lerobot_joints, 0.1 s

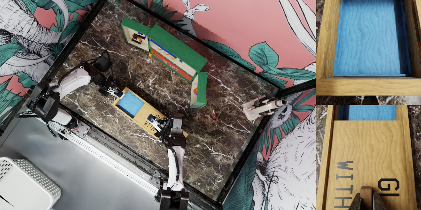R joints 27 85 49 -34 -33 -53, 235 -86 87, 3 61 -79, 100 -7 -2, 13. L joints -5 95 54 -47 38 88, 262 171 61, -5 -63 -77, -100 8 0, 0. Camera 203 -116 1229, 10 7 -99, 53 -85 0
{"right_j1.pos": 27.0, "right_j2.pos": 84.8, "right_j3.pos": 49.5, "right_j4.pos": -33.7, "right_j5.pos": -32.6, "right_j6.pos": -53.0, "right_grip.pos": 14, "left_j1.pos": -5.1, "left_j2.pos": 95.1, "left_j3.pos": 53.8, "left_j4.pos": -46.6, "left_j5.pos": 38.3, "left_j6.pos": 87.8, "left_grip.pos": 0}

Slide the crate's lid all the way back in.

{"right_j1.pos": 33.9, "right_j2.pos": 90.3, "right_j3.pos": 54.1, "right_j4.pos": -27.5, "right_j5.pos": -29.2, "right_j6.pos": -44.8, "right_grip.pos": 0, "left_j1.pos": -5.3, "left_j2.pos": 95.1, "left_j3.pos": 53.8, "left_j4.pos": -46.3, "left_j5.pos": 39.0, "left_j6.pos": 87.7, "left_grip.pos": 0}
